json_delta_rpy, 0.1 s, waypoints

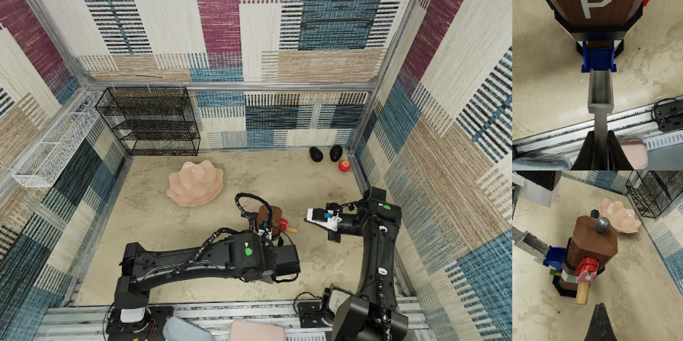R 207 -232 247, 38 79 -48, 91 -22 36, 0. L 100 -79 191, 33 -8 -94, -30 -95 -3, 12. Camera -132 -73 893, 64 -1 -77, -3 -100 -1

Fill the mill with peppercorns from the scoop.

{"right": {"position": {"x": 0.2, "y": -0.3, "z": 0.5}, "rotation": {"roll": -0.1, "pitch": 0.2, "yaw": -0.1}}, "left": {"position": {"x": -20.6, "y": 13.0, "z": 8.2}, "rotation": {"roll": -3.9, "pitch": -5.6, "yaw": 0.8}, "grip": 0.00}}
